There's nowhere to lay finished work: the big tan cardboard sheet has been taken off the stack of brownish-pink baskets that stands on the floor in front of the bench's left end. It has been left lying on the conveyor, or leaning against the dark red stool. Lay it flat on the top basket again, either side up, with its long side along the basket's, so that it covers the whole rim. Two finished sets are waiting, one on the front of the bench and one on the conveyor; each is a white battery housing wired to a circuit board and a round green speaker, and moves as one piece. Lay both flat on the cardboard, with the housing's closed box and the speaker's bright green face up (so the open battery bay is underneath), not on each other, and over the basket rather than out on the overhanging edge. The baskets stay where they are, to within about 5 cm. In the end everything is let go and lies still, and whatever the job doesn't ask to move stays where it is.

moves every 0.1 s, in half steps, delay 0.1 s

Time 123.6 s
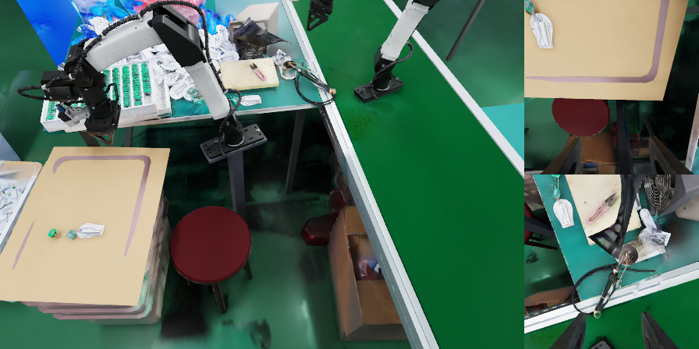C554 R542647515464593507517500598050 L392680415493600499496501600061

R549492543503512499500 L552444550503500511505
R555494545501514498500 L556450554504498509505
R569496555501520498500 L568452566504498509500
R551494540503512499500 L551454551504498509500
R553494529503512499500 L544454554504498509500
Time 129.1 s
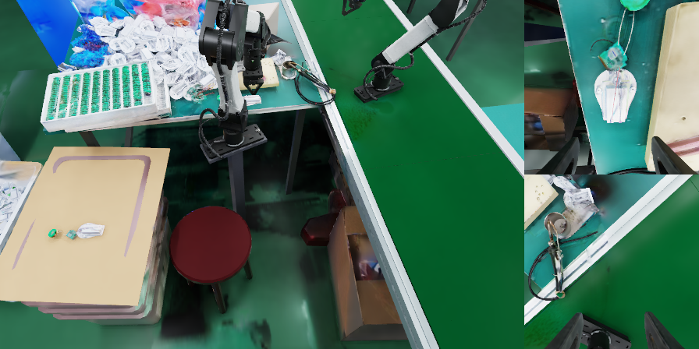C554 R576645537471593524553495585056 L494690485500600505488495599065

L512512500
L512510500499502497500
L511504497
L510498499
L509496496
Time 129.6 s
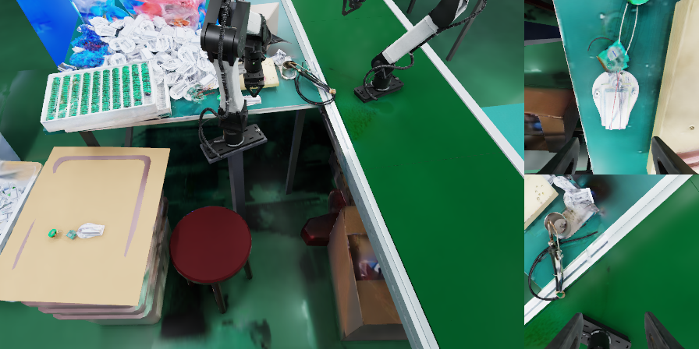C554 R576645537471593524553495585056 L495693485500600503487497599065

L509494496
L509494496
L509494496
L508494495
L505494496
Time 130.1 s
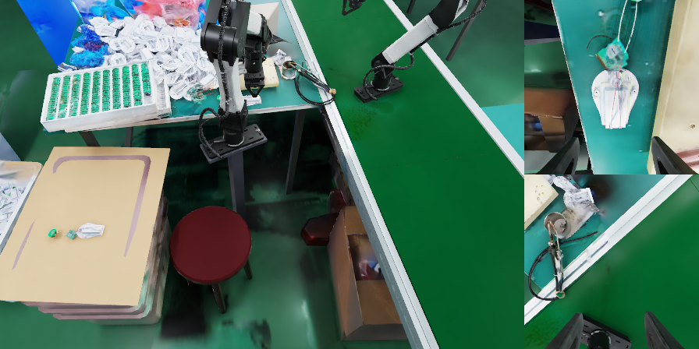C554 R576645537471593524553495585056 L495693485500600503488497599065

L504496498
L502494497
L502494497
L501496498
hold
hold
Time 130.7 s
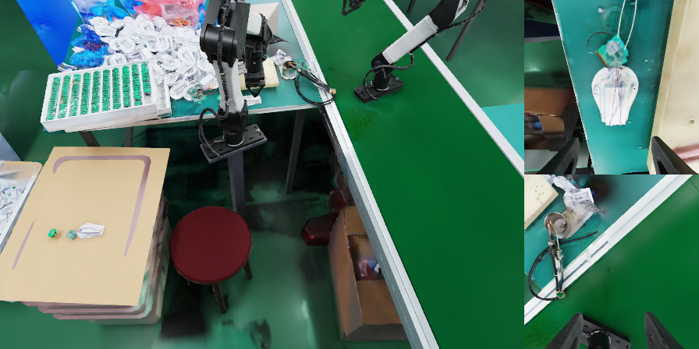C554 R576645537471593524553495585056 L496693485501600504488496599065

hold
L501526503493500503486
L502552508488502504486
L502572508488502504490
L501582510493500503500
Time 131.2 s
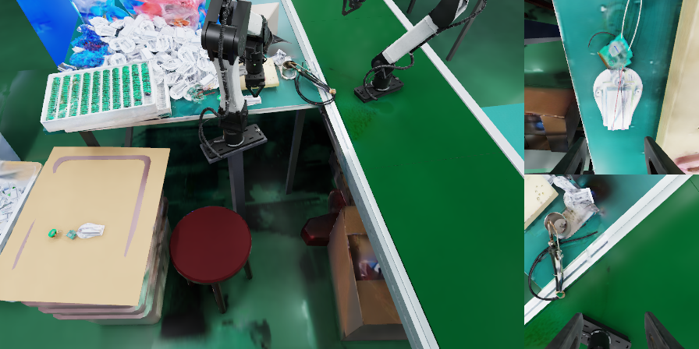C554 R576645537471593524553495585056 L496696484500600500488500599051

L502554513
L505528519
L506512522507500500495
L502510515504500500495
L501510510
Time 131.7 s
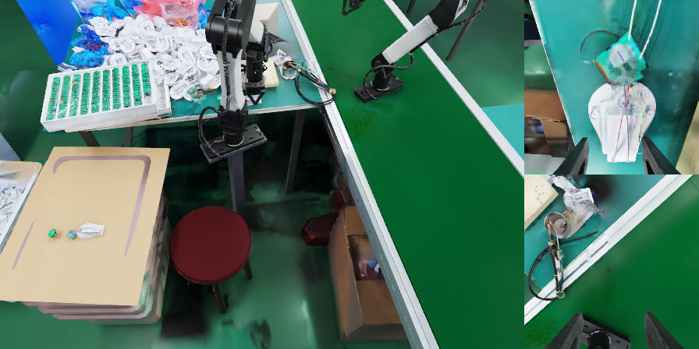C554 R576645537471593524553495585056 L496704485500600499489501599046

L500510507
L500508504
L499506502
L499502502500500500495
L499500502500500500495
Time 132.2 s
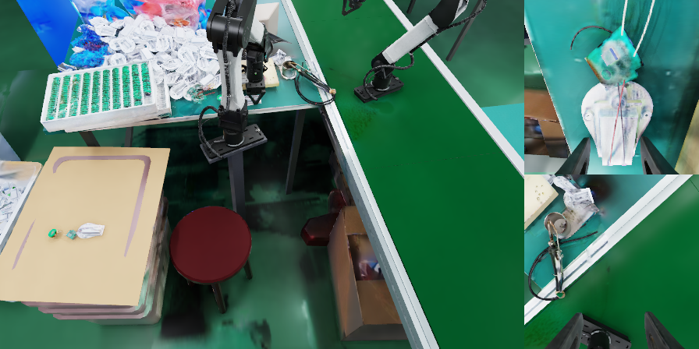C554 R576645537471593524553495585056 L496705486500600499488501599044

hold
hold
hold
hold
L498500499500502500460
L498500499500502500460
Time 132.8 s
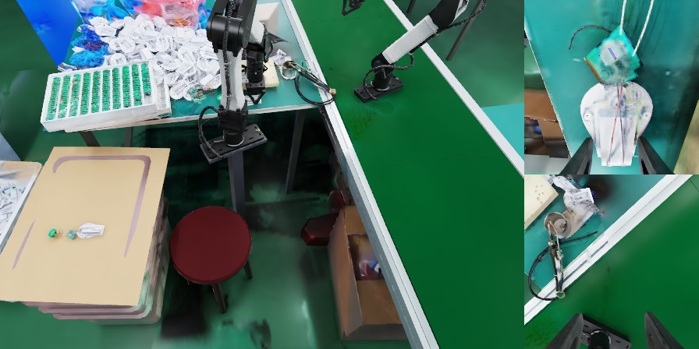C554 R576645537471593524553495585056 L496705486500600499488501599033

L498500499500500500476
L498500499500500500476
L500500500500500500476
L497462498
L495422497500498500490
L488386497503494499490
L483362501508492498490
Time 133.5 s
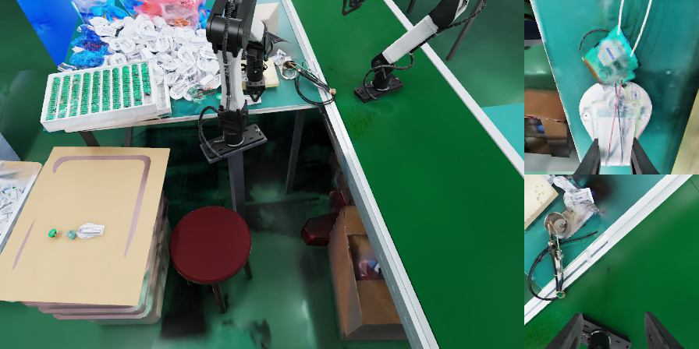C554 R576645537471593524553495585056 L496701485500600499488501599026

L470362491508488498490
L460370478505484499490
L457374474504482500490
L457372474505482499490
L471408478503488499490
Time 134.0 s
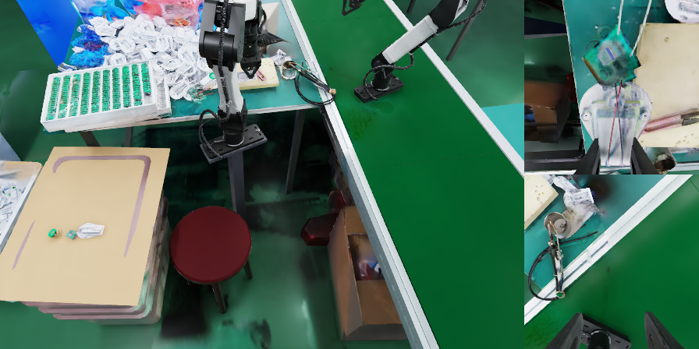C554 R576645537471593524553495585056 L491677488502600508479492597026

L481446477500494500490
L493476477
L495482485
L496482491
L496480495
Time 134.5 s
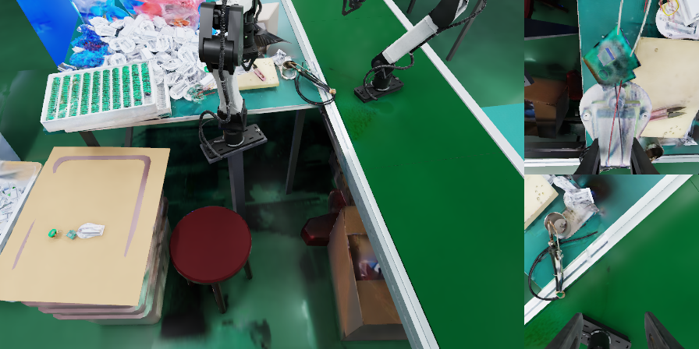C554 R576645537471593524553495585056 L489670486501600508476493597026

L497480498
L497484501
L499490502
hold
hold
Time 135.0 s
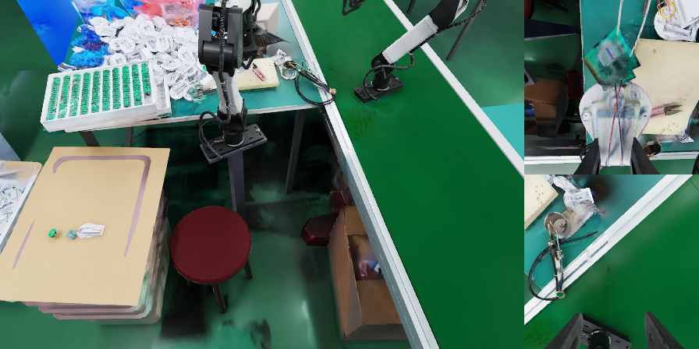C554 R576645537471593524553495585056 L488667485501600509475492596026

hold
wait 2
L474486501505502503490
L448472501511502504490
L427460498515504507490
L442466496512508507490
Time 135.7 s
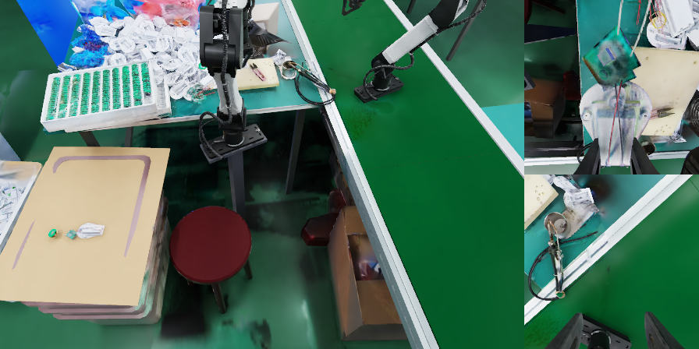C554 R576645537471593524553495585056 L483665486501599512473488596026

L443466489510512511490
L441468486509512512490
L427462482512510514490
L444468485511512513490
L444468481508514514490
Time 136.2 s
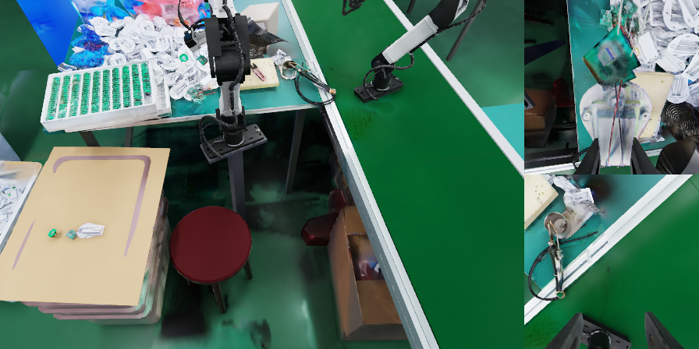C554 R576645537471593524553495585056 L469657484496598521475478594026

L439472477506514517490
L426468472507510520490
L449474481507512516490
L444482481502514515490
L435494480496514514490
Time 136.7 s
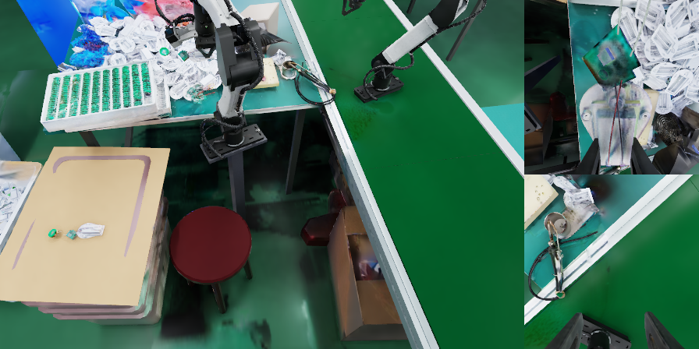C554 R576645537471593524553495585056 L457652478488596526479472594026

L419498475495512516490
L446500489496514511490
L445510490492516509490
L437518488489514507490
L418524481486510508490
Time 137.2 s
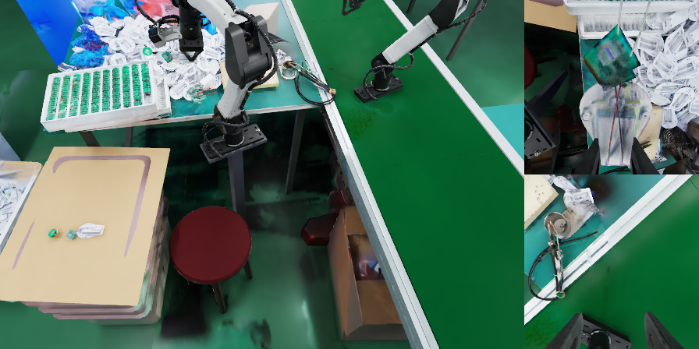C554 R576645537471593524553495585056 L445651471482596522483475595026

L433518490490512508490
L433518488493514508490
L425516481494514510490
L413522471492510509490
L428518485495512509490
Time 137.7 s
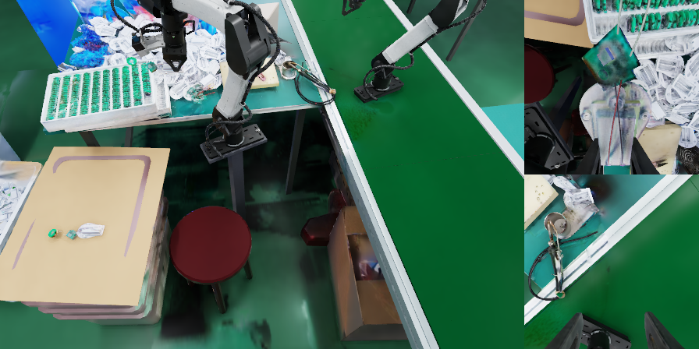C554 R576645537471593524553495585056 L434656463483598513484485597026

L431520479495514509490
L429520471495514509490
L421524457493512508490
L431522471493512508490
L436524466494512506490
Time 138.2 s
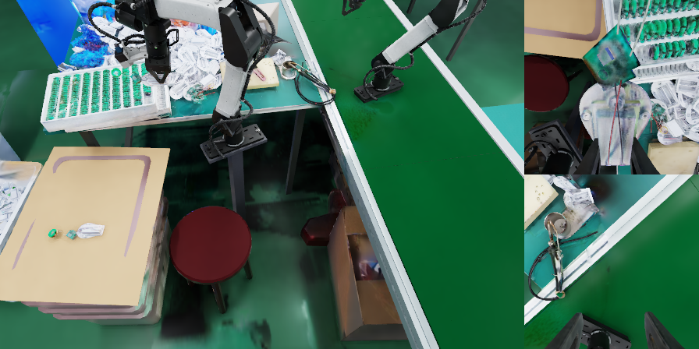C554 R576645537471593524553495585056 L424660454485599507486491599026

L437524458494512506490
L431528440492510505490
L442524456494510506490
L445524455494512506490
L445526448494512506490
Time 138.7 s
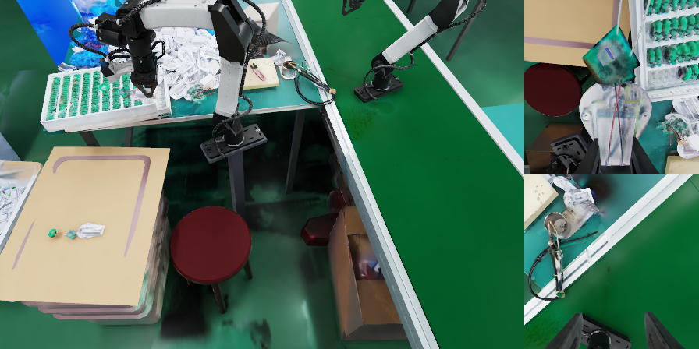C554 R576645537471593524553495585056 L417664443487599503488495599026

L441532432493510503490
L448528450493510503490
L441530455495512504490
L432532454495512504490
L423540442495510504490
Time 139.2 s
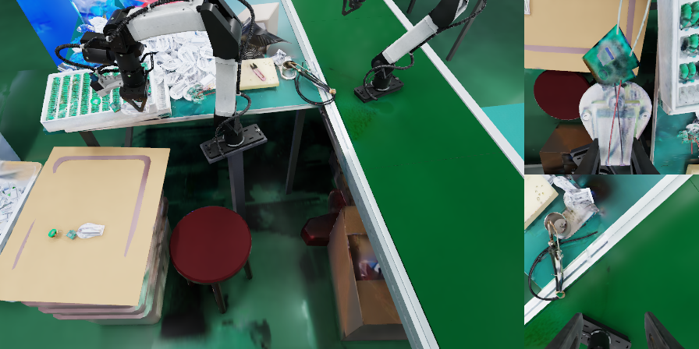C554 R576645537471593524553495585056 L411668432490600501491498600026

L415550447496508502490
L412552457496508502490
L406554462496508502490
L424542471497506505490
L430548470498504503490
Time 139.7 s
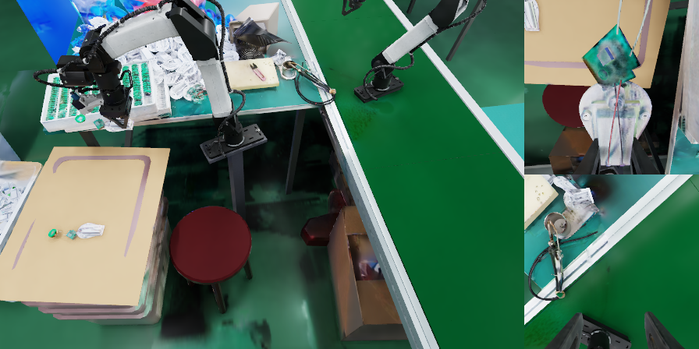C554 R576645537471593524553495585056 L398677422494600500494499600026

L431554468
L423566461497504501490
L435560468
L438562467
L439564466498504503490
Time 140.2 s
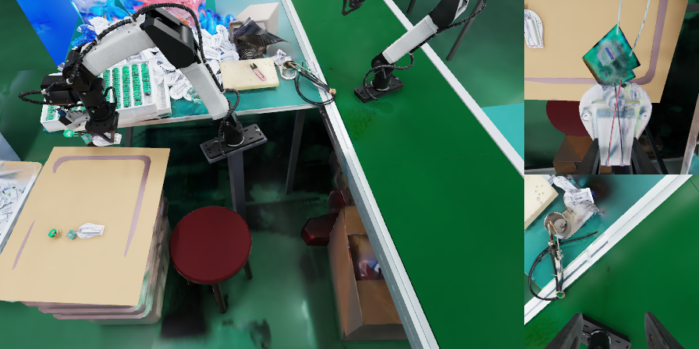C554 R576645537471593524553495585056 L389685416496600500495499600026

L435576461497502501490
L445570467
L452576467498502499490
L454576463
L447586456497504501490
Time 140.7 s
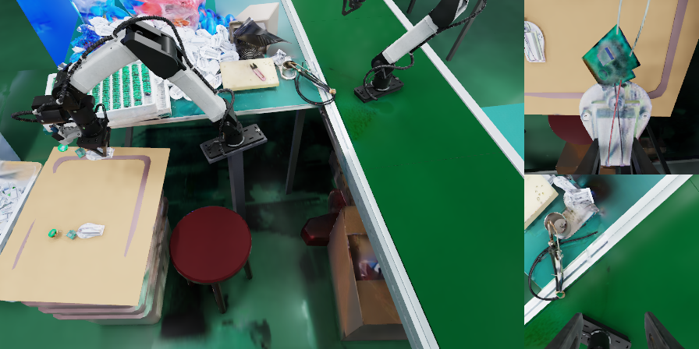C554 R576645537471593524553495585056 L381696410498600501496499600026

L458578465
L464582467498504499490
L467584466
L461596460498502499490
L471586466
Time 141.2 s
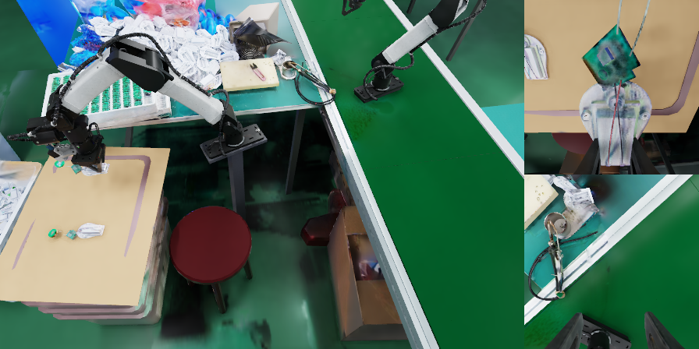C554 R576645537471593524553495585056 L375708403499600501497499600026

L477590472
L481594477498502499490
L477600477
L482612480
L489618487
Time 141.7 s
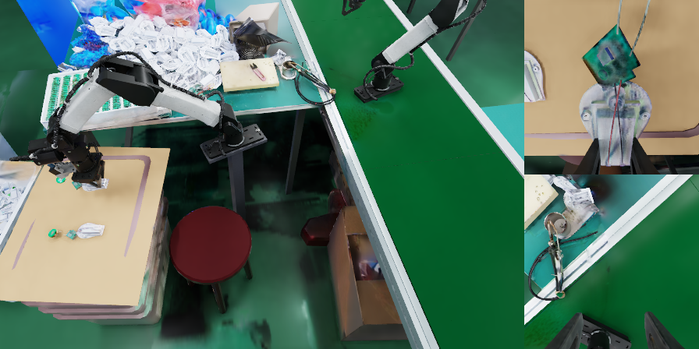C554 R576645537471593524553495585056 L371722398501600502497498600026

L491608492
L491598495
L493572496
L495552497
L499540497
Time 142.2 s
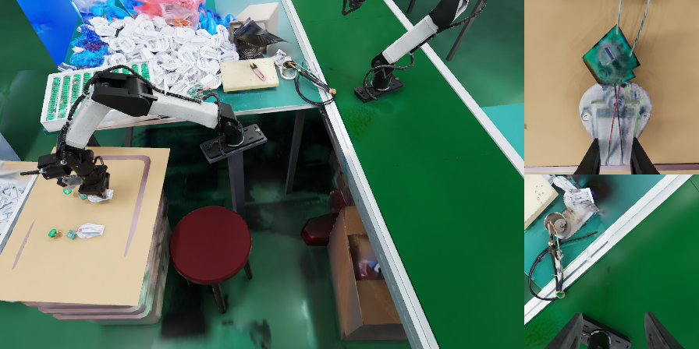C554 R576645537471593524553495585056 L370734397501600501497499600026

L501536498
L504536500499500497527
L504536500499500497527
L506532501499500497523
L503520499
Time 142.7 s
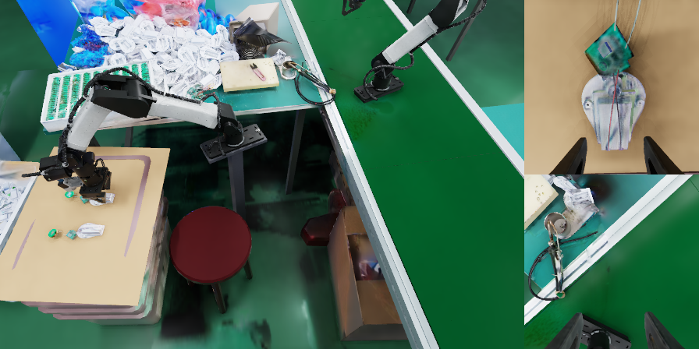C554 R576645537471593524553495585056 L370738397501600501497499600051

L498506499
hold
L502460501
L502420501
L511378502498500503510
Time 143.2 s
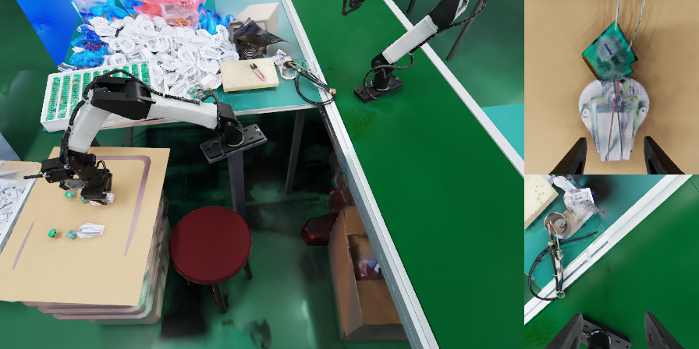C554 R576645537471593524553495585056 L370739397501600501497499600051

L515334502497500510510
L507348500495500513514
L522348502493500515510
L547362507495500513505
L555404510
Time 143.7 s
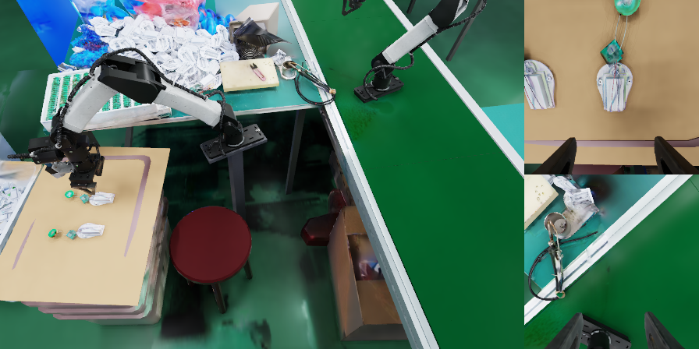C554 R576645537471593524553495585056 L370717397493600499497501600070

L531430502
L513458498
L516478500
L516480500
L516480500
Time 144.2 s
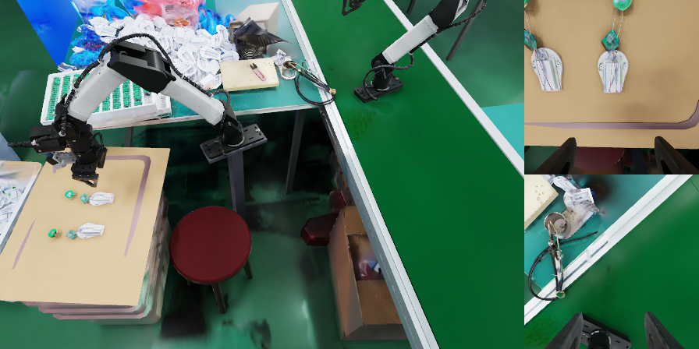C554 R576645537471593524553495585056 L374709398490600498497502600070

L514478499
L509478501
L503482499
L502492501
hold
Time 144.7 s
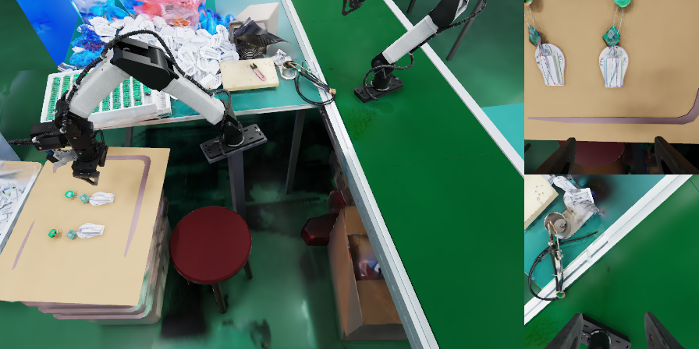C554 R576645537471593524553495585056 L375707398490600498497502600070

L502504501
hold
hold
hold
hold
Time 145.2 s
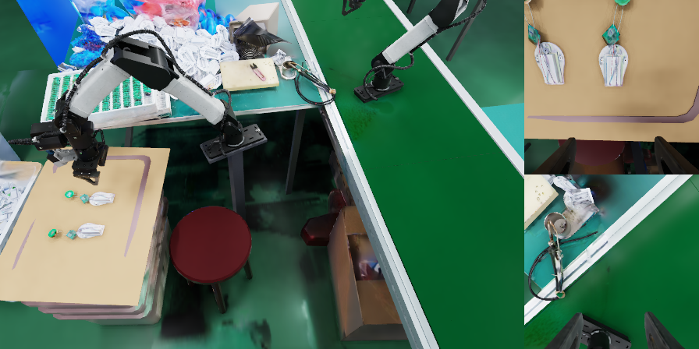C554 R576645537471593524553495585056 L376707398491600498497502600070

hold
hold
hold
hold
hold
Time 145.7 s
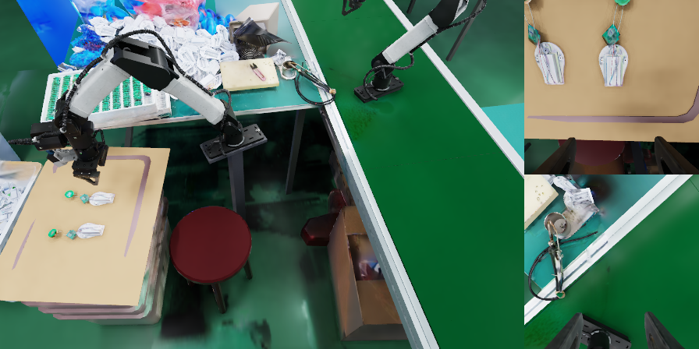C554 R576645537471593524553495585056 L376707398491600498497502600070

hold
hold
hold
hold
hold
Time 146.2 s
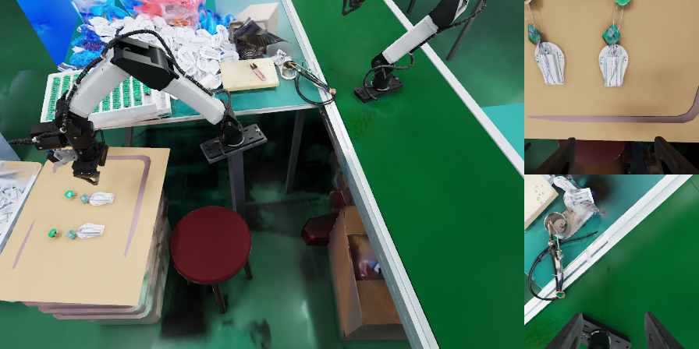C554 R576645537471593524553495585056 L376707398491600498497502600070

done
